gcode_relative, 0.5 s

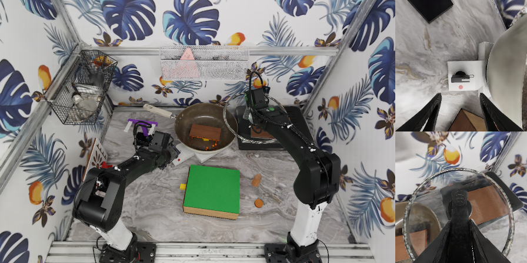R 517 -212 239, 72 -27 -63, -37 -93 -3, 32. L 388 173 82, 55 -20 -81, 50 -70 51, 64. Camera -122 54 902, 62 0 -78, 0 -100 1

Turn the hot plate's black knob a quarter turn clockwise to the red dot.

T1 G91 G1 X-9.2 Y60.5 Z6.7 A-0.8 B0.1 C11.2 S0.0
T2 G91 G1 X0.0 Y0.0 Z0.0 A0.0 B0.0 C0.0 S64.3
